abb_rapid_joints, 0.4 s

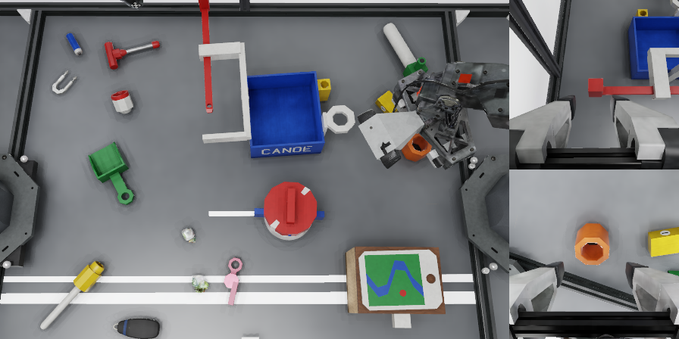R joints -29 -11 49 -9 61 -49, 123 -293 78, 6 -15 -99, 90 44 -1, 64. L joints 56 9 8 -42 52 72, 332 103 213, 5 -67 -74, -100 -7 -1, 35. Camera -158 -16 821, 29 1 -96, 0 -100 -1
T_ROB_R: MoveAbsJ [-29.1,-10.9,48.6,-9.5,60.8,-48.6], vmax, fine, tool0;
T_ROB_R: g_MoveTo 64.2;
T_ROB_L: MoveAbsJ [55.6,8.9,7.6,-41.9,52.3,71.9], vmax, fine, tool0;
T_ROB_L: g_MoveTo 34.8;

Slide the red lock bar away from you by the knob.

T_ROB_L: MoveAbsJ [55.4,10.0,10.4,-47.3,49.2,76.1], vmax, fine, tool0;
T_ROB_L: g_MoveTo 33.6;
